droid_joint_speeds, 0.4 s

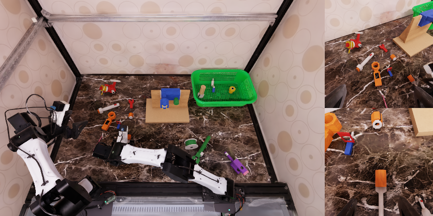R joints 82 142 121 -55 42 75, 238 178 54, 69 0 -73, -5 -100 -6, 54. L joints 42 65 62 -60 59 59, 268 357 260, 76 -46 -46, -52 -86 0, 90. Camera -89 -15 912, 53 0 -85, 0 -100 0

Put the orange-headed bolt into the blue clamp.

[0.00, 0.01, 0.02, -0.01, 0.00, 0.00, 0.40, 0.00, 0.00, 0.00, 0.00, 0.00, 0.00, 0.01]
